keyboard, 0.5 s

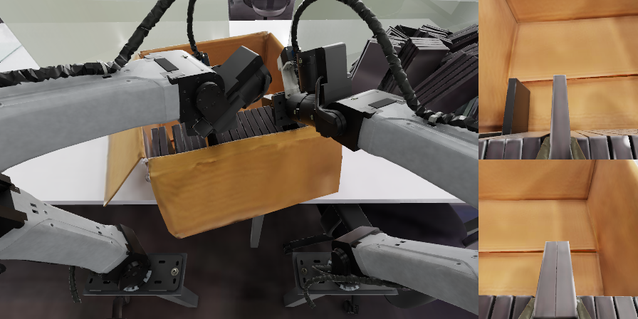R 95 341 427, -25 54 80, 96 0 30, 30. L -77 341 381, -22 67 71, 97 4 26, 15. Camera 546, -1 80 60, 100 1 0

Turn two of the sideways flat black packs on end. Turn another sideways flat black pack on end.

R> d4 f3 s13 i4 j1 x10 L> d3 f3 s12 i4 j1 x15
